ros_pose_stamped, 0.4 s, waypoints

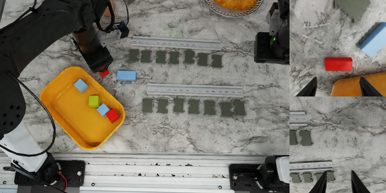R 307 -291 119, 16 -4 -99, -9 -100 3, 38. L 331 178 61, 0 1 -100, -83 -56 0, 70. Camera 7 -6 712, 30 6 -95, 2 -100 -5
right_pose: {position: {x: 0.3066, y: -0.2914, z: 0.1189}, orientation: {x: 0.996, y: -0.043, z: 0.081, w: 0.017}}
right_gripper: {position: 0.0379}
left_pose: {position: {x: 0.3306, y: 0.1779, z: 0.0607}, orientation: {x: -0.883, y: 0.469, z: 0.003, w: 0.001}}
left_gripper: {position: 0.0697}

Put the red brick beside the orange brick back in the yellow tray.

right_pose: {position: {x: 0.2988, y: -0.3147, z: 0.1319}, orientation: {x: 0.995, y: -0.036, z: 0.093, w: 0.001}}
right_gripper: {position: 0.0377}
left_pose: {position: {x: 0.3306, y: 0.1779, z: 0.0605}, orientation: {x: -0.883, y: 0.470, z: 0.003, w: 0.001}}
left_gripper: {position: 0.0706}
